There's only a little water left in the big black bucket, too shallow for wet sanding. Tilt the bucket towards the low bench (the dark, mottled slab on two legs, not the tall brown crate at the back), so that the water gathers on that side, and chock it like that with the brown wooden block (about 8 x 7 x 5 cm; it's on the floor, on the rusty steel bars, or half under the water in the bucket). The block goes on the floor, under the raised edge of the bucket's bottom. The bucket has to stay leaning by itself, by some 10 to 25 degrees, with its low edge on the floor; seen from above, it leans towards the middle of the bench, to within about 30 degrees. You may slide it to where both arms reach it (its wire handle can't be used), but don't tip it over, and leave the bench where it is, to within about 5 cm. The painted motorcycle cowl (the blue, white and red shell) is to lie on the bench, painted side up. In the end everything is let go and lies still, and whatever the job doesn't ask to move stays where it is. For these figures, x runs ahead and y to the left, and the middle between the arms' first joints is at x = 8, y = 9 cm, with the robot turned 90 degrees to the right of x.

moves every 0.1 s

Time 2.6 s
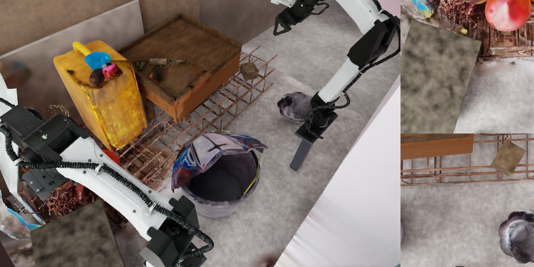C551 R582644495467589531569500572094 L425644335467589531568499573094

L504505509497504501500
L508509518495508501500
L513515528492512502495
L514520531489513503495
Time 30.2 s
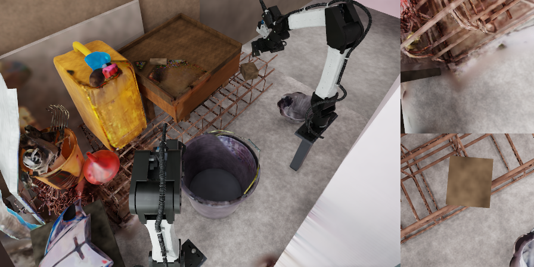C551 R576697530483588545594500534094 L464722370456587524587534535064

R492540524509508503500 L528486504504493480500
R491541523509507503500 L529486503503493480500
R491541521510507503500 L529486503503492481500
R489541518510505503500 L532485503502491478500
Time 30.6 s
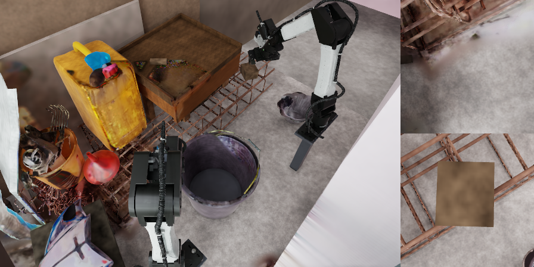C551 R575712534485586549596500529094 L470722370470593523589518542064

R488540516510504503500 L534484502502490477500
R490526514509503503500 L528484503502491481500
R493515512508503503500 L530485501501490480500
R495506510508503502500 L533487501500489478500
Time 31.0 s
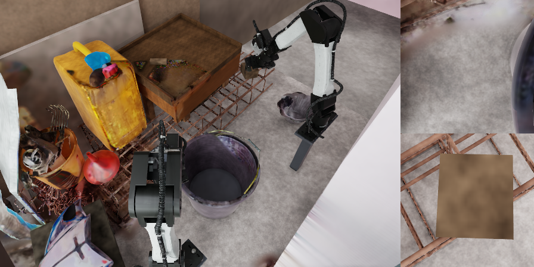C551 R573721536484583554596500529094 L477722370485597521587503549064

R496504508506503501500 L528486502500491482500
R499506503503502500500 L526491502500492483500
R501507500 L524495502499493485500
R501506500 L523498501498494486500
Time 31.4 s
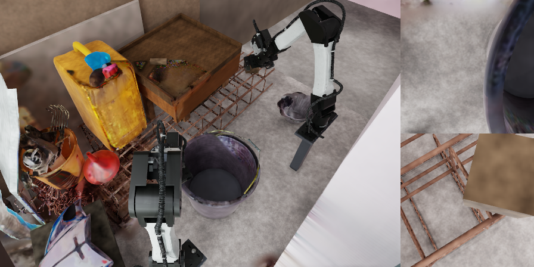C551 R571720538483581557596501528094 L482722370497598521582491556064

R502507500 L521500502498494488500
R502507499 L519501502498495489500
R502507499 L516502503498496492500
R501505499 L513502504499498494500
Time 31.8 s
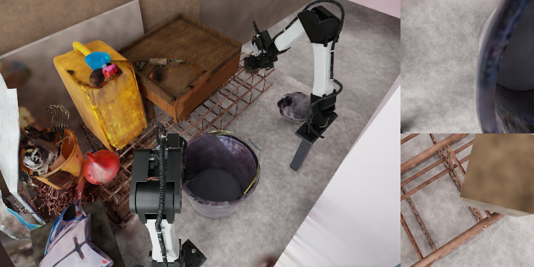C551 R572722538484581557596500527094 L485724369503598517579487560064

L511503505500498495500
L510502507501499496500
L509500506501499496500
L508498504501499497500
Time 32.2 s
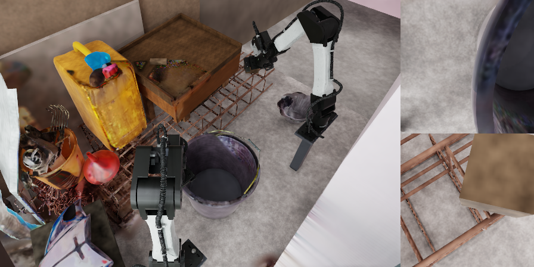C551 R572722538484580558596500527094 L486726370505598517578486560064

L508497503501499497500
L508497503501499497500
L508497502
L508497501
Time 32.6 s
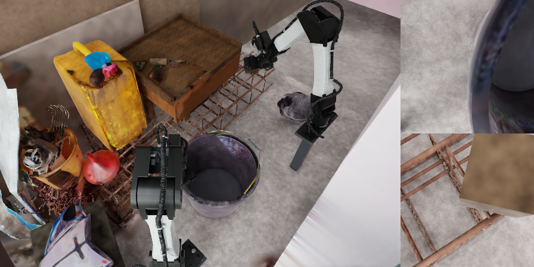C551 R572722538484580558596500527094 L487726371505598518578484561064

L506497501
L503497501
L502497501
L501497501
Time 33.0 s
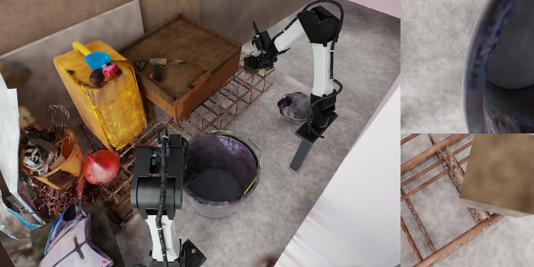C551 R572722538484580558596500527094 L488726371507598518577483561064

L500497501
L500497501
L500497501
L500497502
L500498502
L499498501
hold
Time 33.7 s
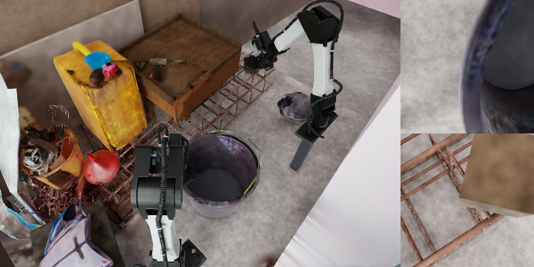C551 R572722538484580558596500527094 L488726371507598519577482561064

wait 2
R501499505502503500500 L500506500
R503498511503507501500 L502513501499501500500
R505495523507512501500 L503524502
R505490534510517502500 L504535502
R502485534511514503500 L503531502
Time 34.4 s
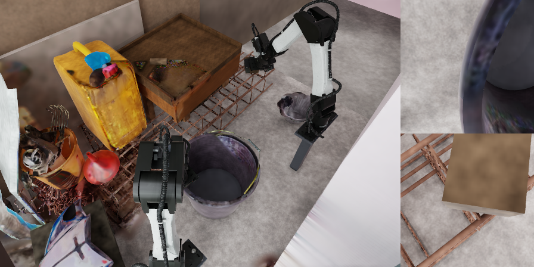C551 R574725541491580559598498518094 L489730371507598517578484561064

R501486536513513504500 L503530503
R502490533513511503500 L502528503502501500500
R502495532512511503500 L502530501
R502494527511508503500 L501529498
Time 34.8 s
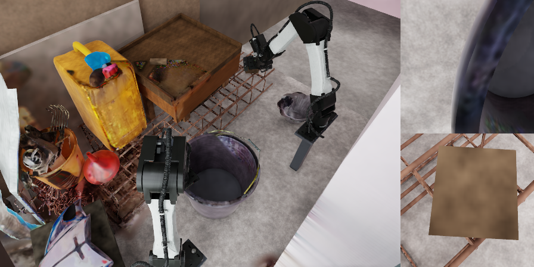C551 R575727546496576565600497509094 L490736374508598519578483560064

R500490523511506503500 L501525497
R499488521510504503500 L501523496
R499490518509504503500 L501522495
R500492516507503502500 L501522494
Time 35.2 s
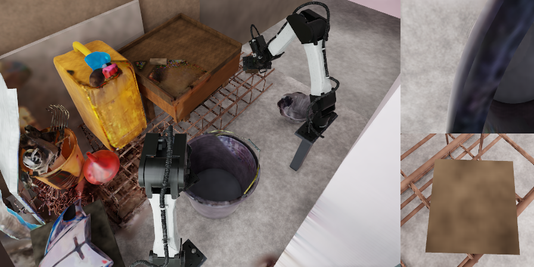C551 R574728549497572569600498507094 L490739375508598520578482560064

R500492514506503502500 L501520493
R500491513506503502500 L501519493
R500490513505502502500 L501519493
R500490512505502502500 L501517492
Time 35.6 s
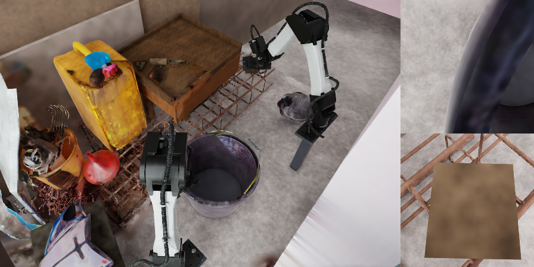C551 R574728549497571570600498506094 L490742376508598520578482559064

R501491511504502502500 L501515492
R500491511504502502500 L500514492
R500492510504502501500 L500513491
R500493508503502501500 L500513491
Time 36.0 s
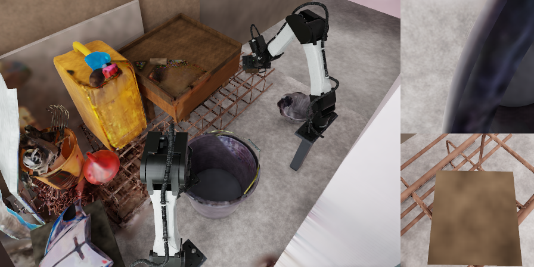C551 R574727551497570572600499506094 L490742376508598520579481559064

R500495506 L500513491
R501497503 L500512491
R501499502 L500507494
L500503498
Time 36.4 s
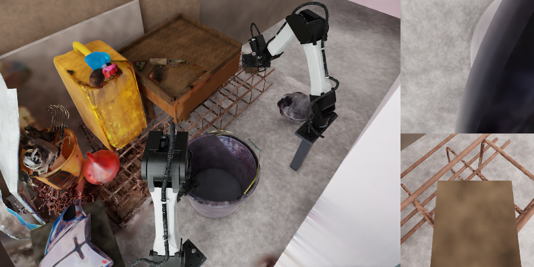C551 R574725552497569573600499505094 L490745374508598518579483559064

hold
hold
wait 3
R500504500
R501506501
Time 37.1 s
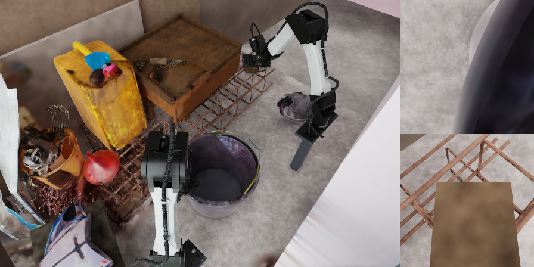C551 R574726552497569573600499504094 L490745374508598519578482559064

R501508502
R501508503
R499504504
R498504504
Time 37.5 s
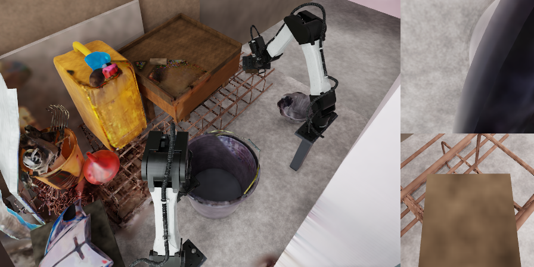C551 R575729552498570572600499504094 L490745374508598519578482559064

R498504504
R498505505
R499507504
R499506505
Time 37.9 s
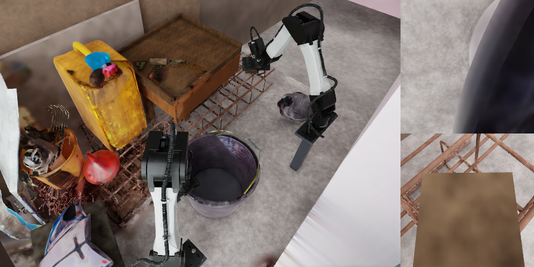C551 R575732553499569572600499503094 L490745374508598519578482559064

R498505504
R497504504
R497505504
R497506504
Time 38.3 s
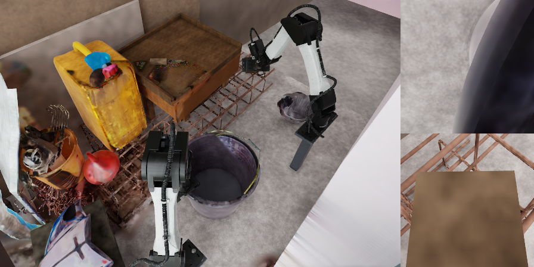C551 R575734554499569572600499502094 L490745374508598519578482559064

R498507504
R498507504
R497504503
R496503503
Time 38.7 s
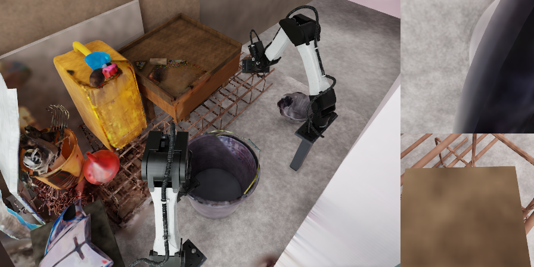C551 R576736555500569572600499502094 L490745374508598519578482559064

R496503503
R496503502
R496502501
R496501500
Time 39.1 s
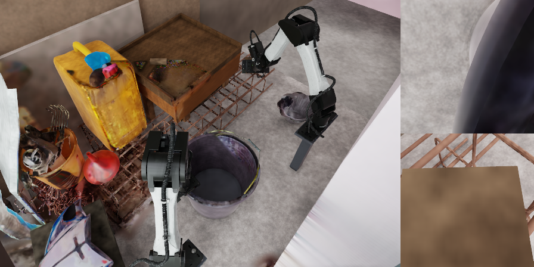C551 R576737556500569572600499502094 L490745374508598519578482559064

R496500500
R496500500
R496500500
R496501500
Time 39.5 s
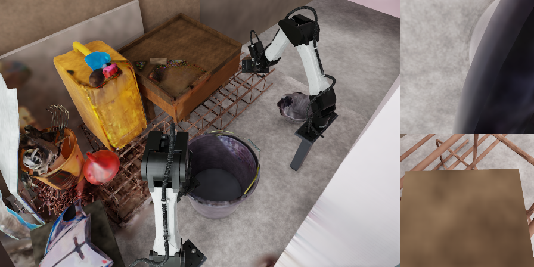C551 R575737556499569573600499502094 L490745374508598519578482559064

R497501499
R498501499
hold
hold
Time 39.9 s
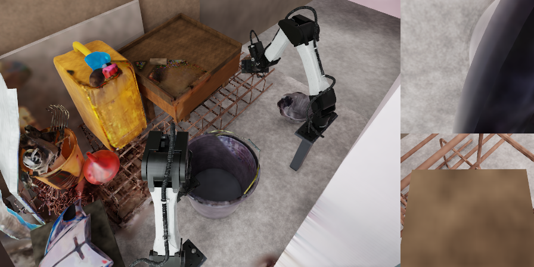C551 R575737556497569573600499504094 L490745374508598519578482559064

hold
hold
R500500499500501500460 L500500500500500500460
R501500500500501500460 L500500500500500500460
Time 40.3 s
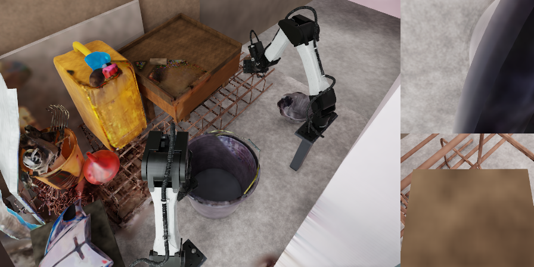C551 R575737556497569573600500504073 L491745374508598519578482559034

R501500500500501500477 L500500500500500500460
R500500499500501500482 L498500498499499501475
R500500499500501500481 L497500498499501502479
R500500500500500500481 L497500498499502502479
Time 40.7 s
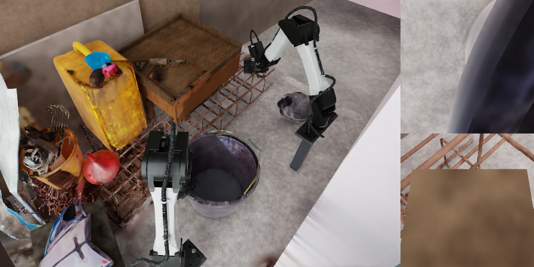C551 R575737556497569573600499504071 L491745374509598520576481561022

L497500498499502502479
R501490498 L497500498499502502490
R502479497 L498500498499503502490
R506469487499496500490 L498500498499503502490
R511459477499494499490 L498500498499502502490
R513450473500491500490 L498500498
R507454486503493501490 L498500498
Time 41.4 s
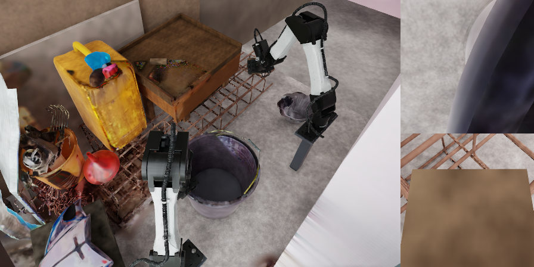C551 R579731548495572570600498509071 L491745374509598520576481561022

R505462482503490501490 L498500498
R505472472501487500490 L498500498
R508476460499484499490 L498500498
R504474474502487501490 L498500498
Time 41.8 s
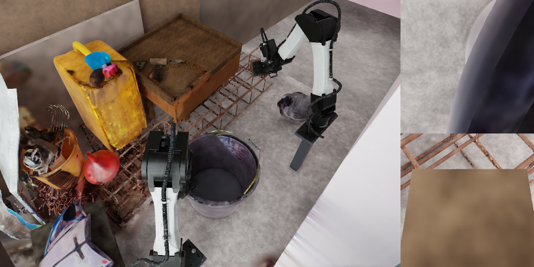C551 R582727538490574566598497519071 L491745374509598520576481561022

R498473476503485502490 L498500498
R496478471503482501490 L498500498
R496482466502481501490 L498500498
R492484465502479501490 L497503498499502501490
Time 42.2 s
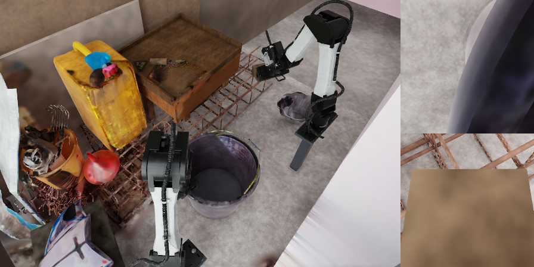C551 R584726526482577561594496533071 L491745374509598520577481561022

R488484466503477502490 L496505497
R487484473503480502490 L497506497
R483488471503478502490 L496506495501503499490
R480491470503476502490 L494507494501503498490
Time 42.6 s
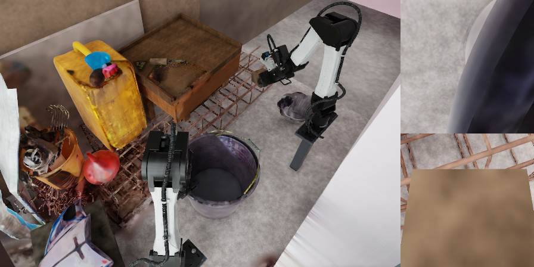C551 R584727516473579555587496549071 L491745374509598520577480561022

R481492473503479502490 L494507494502503498490
R478494472502477503490 L491508491503501497490
R475494471503475504490 L488509488503497495490
R478492477504479504490 L489508491503495495490
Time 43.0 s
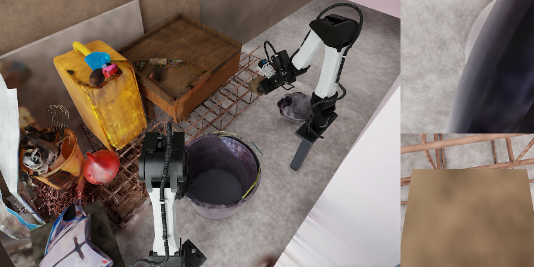C551 R580730506465582545576497565071 L489746374513597522580477555022

R475495474503477505490 L488508489504495494490
R473497473504475505490 L487509488504495494490
R475495479504479505490 L488508489504494494490
R475502473502478505490 L487508489504494493490
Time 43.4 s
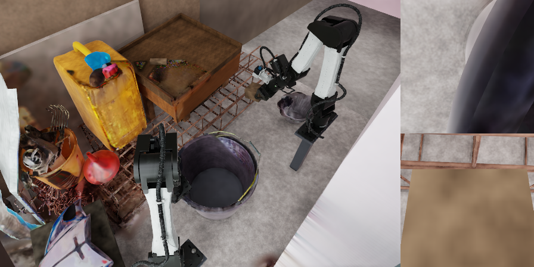C551 R575732499457582538563497578071 L487747372519595526579470553022

R475508469501476504490 L485509487504494493490
R479508471501479504490 L487509488503494493490
R479509468500478504490 L487510486503494492490
R477509468501477505490 L486510485503493492490
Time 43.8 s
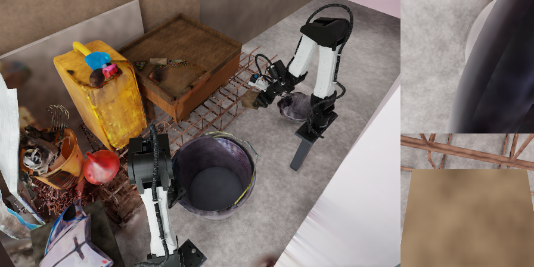C551 R571737490452583527548499588071 L483748369524592530578463551022

R478507473502479506490 L488509486503493493490
R479509467501478506490 L487509487503493492490
R479510466501477506490 L486510487503493492490
R480507469501479506490 L488510487502493492490
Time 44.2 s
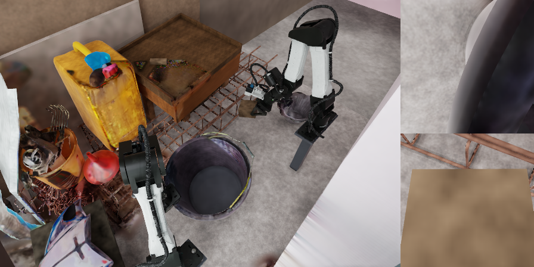C551 R567743481448584517530500595071 L480750367531589535575455548022

R481509466501478507490 L488509488502493492490
R481509464501477507490 L488509489502493493490
R483508466500478507490 L490508489502493493490
R483509463500477507490 L490508490502493493490
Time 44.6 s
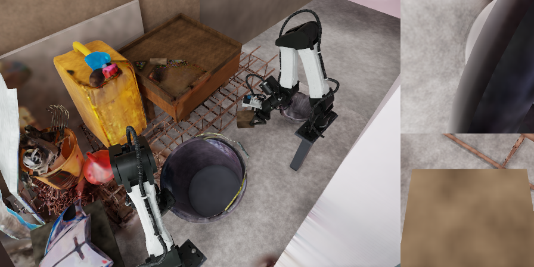C551 R564749471445584506512501599071 L477752365536585539572449547022

R483509462500477508490 L490508491502493494490
R485508463500479508490 L491507491501493494490
R485508461499478508490 L491508491502493494490
R485507461499478509490 L490508491502493493490
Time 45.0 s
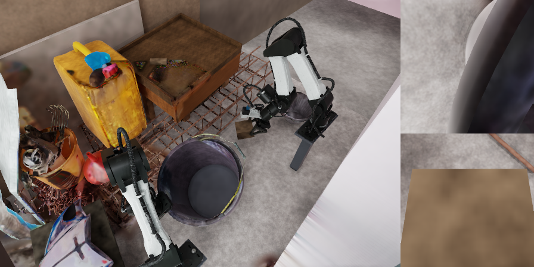C551 R563756461445583495493502600071 L475753363540582542569444545022

R486507463499479509490 L490508491502494493490
R487508461499478509490 L492506493500494495490
R486508460498478510490 L495505493499494495490
R487507462498479510490 L496504494498494496490
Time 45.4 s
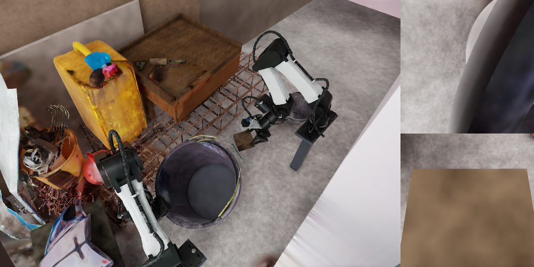C551 R561762450445582484474502596071 L473755361542579544568440542022

R489508459497479510490 L497503495497493496490
R490508459497479510490 L497503495497493496490
R492508458496480509490 L498502496497493496490
R493501469496484508490 L498502496497493496490
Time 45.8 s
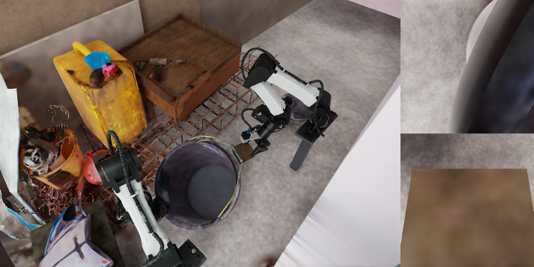C551 R561769439446580473457501590071 L473755361542579544568440542022

R493498474496487508490 L498502497497493496490
R493498476496488508490 L498502497497493496490
R495501475496488506490 L498502497497493496490
R498500473495488505490 L498502497497493497490
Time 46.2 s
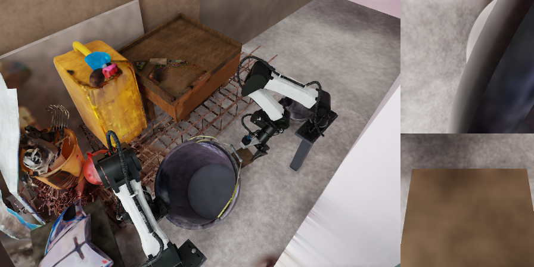C551 R559771434446578469449500586071 L473755361543579545568440542022

R497498477495490505490 L499501497497493497490
R497497480495491505490 L499501497497493497490
R498496481495492504490 L498501497497493497490
R499495483495493503490 L498501498497493497490
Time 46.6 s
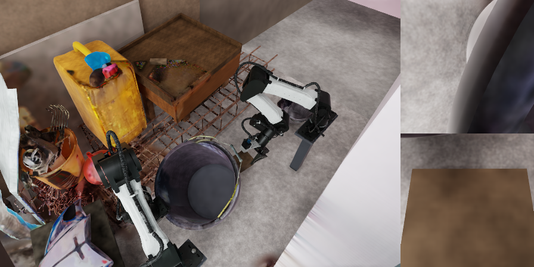C551 R559773431446577466445499584071 L473755361543579545567440542022

R499495483495493503490 L498501498497493497490
R500496483495493503490 L498501498497493497490
R500496483495493503490 L498501498497493497490
R501495484495494503490 L498501498497493497490
